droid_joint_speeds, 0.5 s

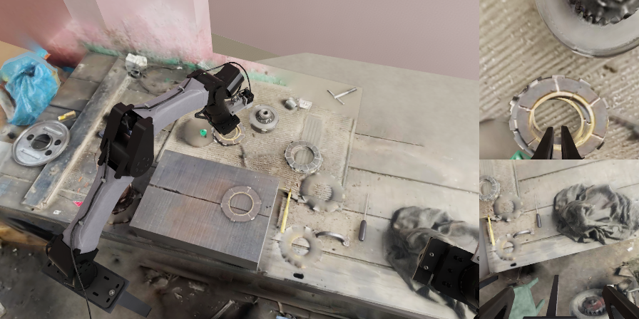R joints -14 76 99 -85 -6 -11, 273 -355 322, 48 1 -88, -1 -100 -2, 92. L joints -11 146 131 -60 2 12, 542 204 33, 24 -7 -97, -40 -92 -3, 10. Camera 8 -110 861, 47 24 -85, 45 -89 0

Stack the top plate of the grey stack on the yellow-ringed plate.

[0.00, 0.00, 0.00, 0.00, 0.00, 0.00, 0.00, -0.01, 0.01, -0.08, 0.10, 0.00, -0.01, 0.91]
